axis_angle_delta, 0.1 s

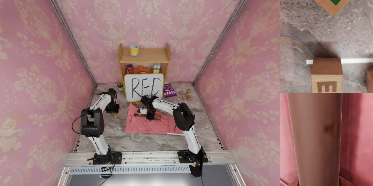R 317 -24 28, -1 -1 -100, 99 -14 -1, 66. L 334 290 81, -1 0 -100, -4 -100 0, 53. Camera -92 69 894, 62 0 -79, -1 -100 -1

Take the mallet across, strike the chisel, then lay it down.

right position: 0.0 0.0 0.0; gripper: 6.2
left position: 0.0 0.0 0.0; rotation: 1.00 -0.03 0.00 0.1; gripper: 5.4
